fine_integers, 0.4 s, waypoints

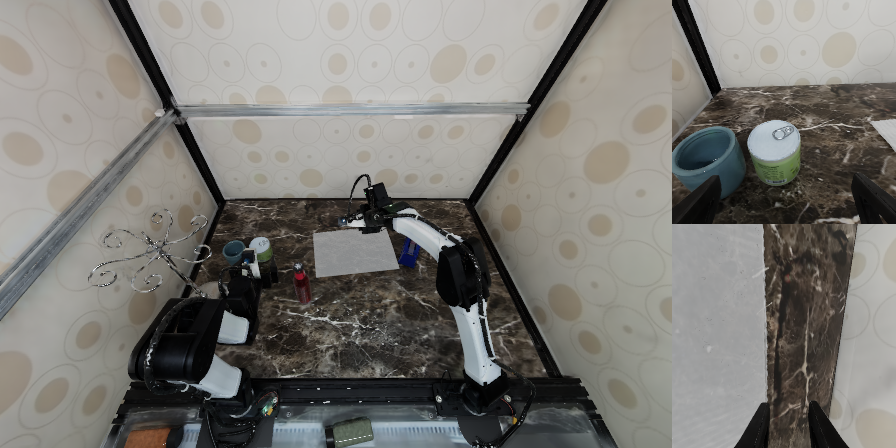R 541 -35 100, 54 32 -77, 79 11 60, 29. L 365 310 106, 98 7 -18, 6 -100 -7, 95. Camera -57 62 796, 64 -1 -77, -1 -100 1
54084,-3525,10005,17237,21491,9218,2930,36538,31033,10586,-23490,-47,-19455,9500

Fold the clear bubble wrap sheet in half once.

51991,-4762,13422,17263,21523,9161,4472,36537,31034,10581,-23492,-48,-19453,9500
